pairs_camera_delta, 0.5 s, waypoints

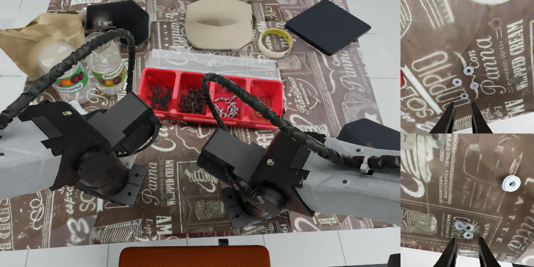R 86 142 532, -4 42 91, 95 -27 16, 27. L -141 105 525, 0 40 92, 96 26 -11, 22. Camera 559, 2 -43 -90

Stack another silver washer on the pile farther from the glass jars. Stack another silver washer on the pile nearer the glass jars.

R: grip=+1 | L: position x=+0 y=+10 z=+10 rotation rx=-1.4 ry=-0.6 rz=+0.8 grip=+1
